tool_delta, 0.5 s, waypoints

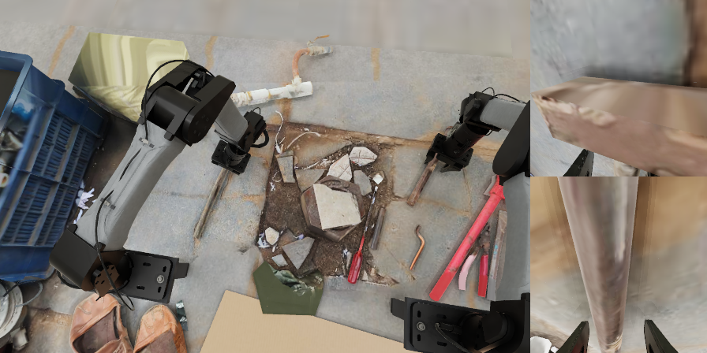R 451 867 292, -10 98 -19, 85 -2 -53, 49. L -190 860 308, -38 92 6, 86 38 -35, 44. Camera 887, -7 95 29, 100 8 0

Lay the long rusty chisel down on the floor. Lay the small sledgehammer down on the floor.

R502495494503500502521 L505503495496501500522
